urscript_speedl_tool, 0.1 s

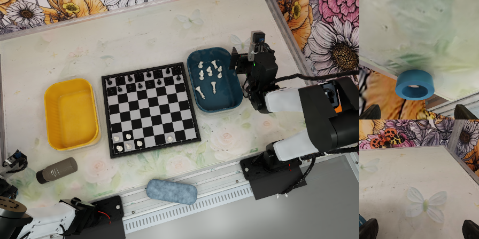R 238 701 472, -3 33 94, 100 -4 4, 92. L -548 745 -5, -14 96 -23, 84 -1 -55, 76. Camera 792, 0 96 29, 100 0 0

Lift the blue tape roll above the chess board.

speedl(in_tool([0.000, 0.000, 0.000, 0.00, 0.00, 0.00]), a=5) # right
rq_move(0) # right
speedl(in_tool([0.000, 0.001, 0.052, 0.00, 0.00, 0.00]), a=5) # left
rq_move(46) # left
